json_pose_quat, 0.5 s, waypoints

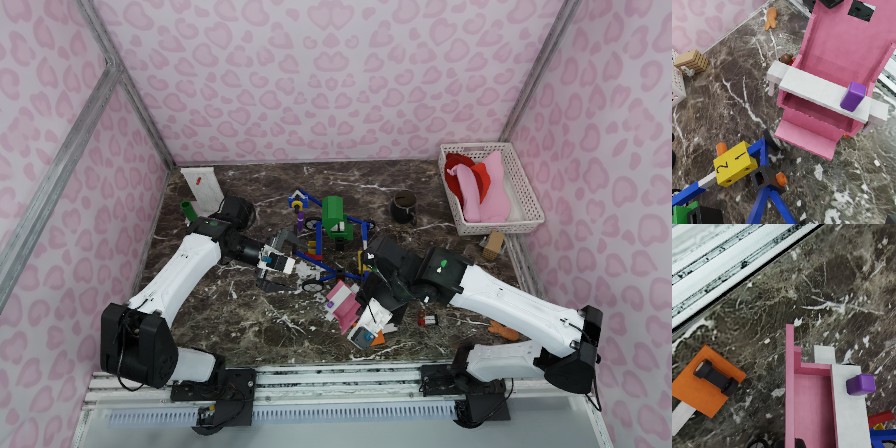R 102 -50 223, -1 50 -87, 52 74 42, 4. L 211 90 225, -12 -88 -46, -85 34 -41, 95. Camera -178 11 986, 55 -1 -83, -2 -100 0
{"right": {"position": [0.102, -0.050, 0.223], "rotation": [0.072, -0.262, -0.930, -0.246], "gripper": 0.004}, "left": {"position": [0.211, 0.090, 0.225], "rotation": [0.297, 0.389, -0.762, 0.424], "gripper": 0.095}}

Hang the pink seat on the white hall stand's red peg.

{"right": {"gripper": 0.000}, "left": {"position": [0.139, 0.010, 0.207], "rotation": [0.270, 0.204, -0.870, 0.358]}}
